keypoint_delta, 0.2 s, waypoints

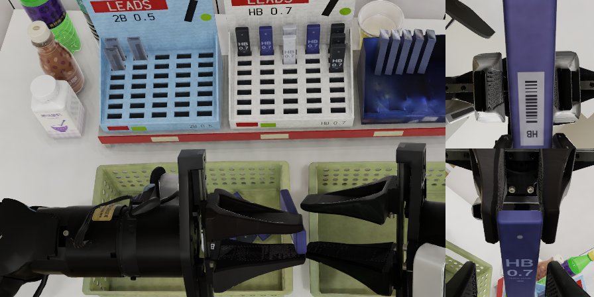R 32 469 162, -94 25 23, 0 -69 72, 34. L 5 448 146, 100 0 -2, 2 -70 71, 19. Camera 879, -9 89 45, 99 10 0

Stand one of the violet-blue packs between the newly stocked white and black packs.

R490499505502506501502499507 L500500500500505495500496505
